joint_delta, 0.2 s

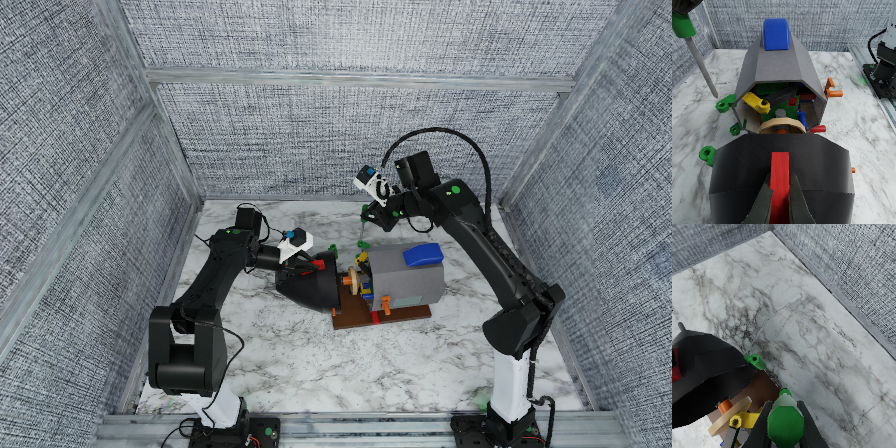R joints 29 117 130 -60 -18 -19, 432 -2 293, 41 58 -70, 82 -58 0, 18. L joints -3 96 75 -52 66 72, 331 129 216, 6 -92 -38, -100 -7 -1, 11. Camera -92 98 900, 63 -3 -78, -1 -100 3

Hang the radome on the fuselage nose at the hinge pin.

R500500500500500500487 L488492485538489458489
